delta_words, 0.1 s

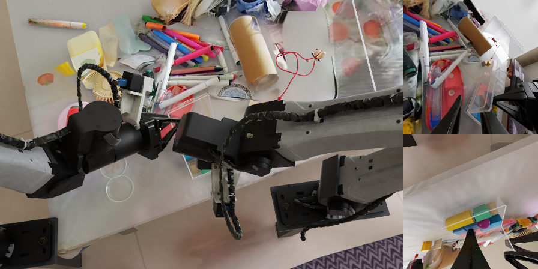R 22 664 236, -21 92 34, -98 -20 -6, 0. L -60 638 284, 71 46 53, 70 -54 -48, 30. Camera 700, 0 93 38, 100 0 0

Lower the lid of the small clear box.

R right 10 down 10 near 5 tipnear 2 tipright 2 L right 1 up 4 away 3 tipnear 1 ccw 2 tipright 2 close 1
